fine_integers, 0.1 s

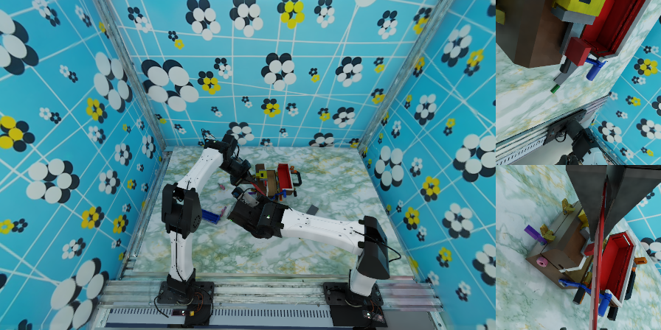R 271 32 216, 83 -5 -56, 42 -62 67, 20. L 363 52 199, -13 -73 -67, 36 -66 66, 2. Camera -118 69 883, 64 1 -77, 1 -100 -1
27106,3225,21576,22061,10401,11393,2000,36338,5244,19861,22983,3660,-3401,232

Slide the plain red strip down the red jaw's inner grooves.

28466,3369,22932,21792,9576,12426,1968,36744,4973,19955,23002,3514,-3192,0
